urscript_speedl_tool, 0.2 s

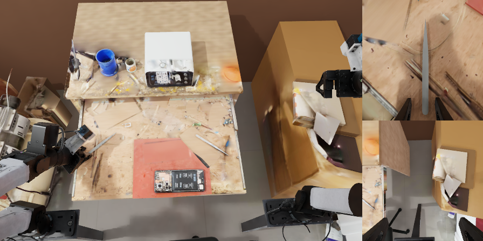R 435 587 391, -2 90 44, 100 0 4, 95. L -297 870 296, 40 83 39, 69 0 -72, 33. Camera 885, 3 90 44, 100 -3 0

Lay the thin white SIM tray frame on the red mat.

speedl(in_tool([0.000, 0.000, 0.000, 0.00, 0.00, 0.00]), a=5) # right
rq_move(0) # right
speedl(in_tool([0.034, 0.001, -0.049, 0.00, -0.01, 0.00]), a=5) # left
rq_move(164) # left
